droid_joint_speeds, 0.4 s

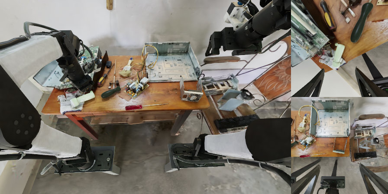R joints -13 76 100 -84 -6 -12, 273 -277 320, 51 -1 -86, 1 -100 2, 92. L joints 4 85 68 -61 -6 46, 298 274 136, 21 13 -97, -64 -74 -24, 69. Camera -81 5 560, 58 -4 -81, -4 -100 2

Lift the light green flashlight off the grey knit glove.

[0.00, 0.00, 0.00, 0.00, 0.00, 0.00, 0.00, -0.04, 0.08, -0.10, 0.13, -0.09, 0.16, 0.33]
